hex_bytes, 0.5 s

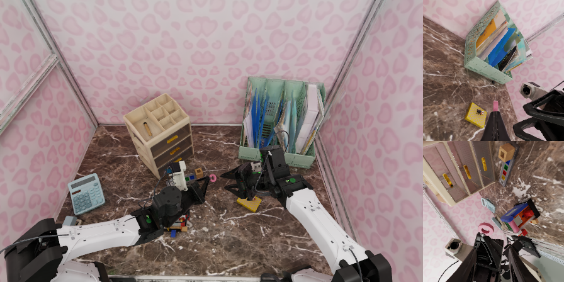R 43 677 382, -80 52 29, 30 77 -56, 43. L -27 684 391, 60 21 77, 61 -75 -27, 3. Camera 912, -1 77 63, 100 1 0

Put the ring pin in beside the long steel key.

7F77F683691875F3EF8CB86F77D7A46AA4EF57CFFF
